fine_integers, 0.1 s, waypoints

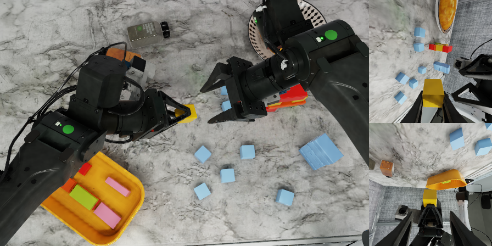R 327 -61 197, -11 71 -70, -99 -16 -1, 57. L 320 -4 169, 15 -81 -57, 11 -55 83, 28. Camera 152 -3 749, 25 -1 -97, -6 -100 0
32717,-6148,19744,-19052,16207,7996,5671,31971,-351,16906,21631,2086,1037,2839

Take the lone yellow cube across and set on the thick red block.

32829,-4151,18744,-19033,16201,8069,5576,32051,-267,16951,21592,2022,1052,0
